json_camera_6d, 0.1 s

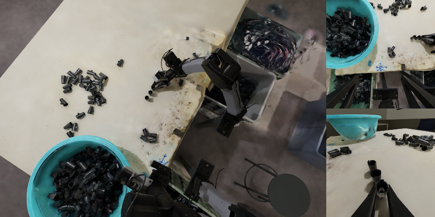R -51 -122 853, -77 60 20, -58 -80 16, 22. L -60 229 499, -39 -8 92, 51 -85 14, 92. Camera 848, 0 -18 -98
{"right": {"position": [-0.051, -0.122, 0.853], "rotation": [-0.256, -0.006, -0.967, -0.579, -0.800, 0.158], "gripper": 0.022}, "left": {"position": [-0.060, 0.229, 0.499], "rotation": [-0.766, -0.527, -0.369, 0.513, -0.846, 0.145], "gripper": 0.092}}

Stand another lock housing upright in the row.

{"right": {"position": [-0.052, -0.123, 0.850], "rotation": [-0.247, -0.006, -0.969, -0.579, -0.801, 0.153], "gripper": 0.047}, "left": {"position": [-0.060, 0.229, 0.499], "rotation": [-0.766, -0.527, -0.369, 0.513, -0.846, 0.144], "gripper": 0.092}}
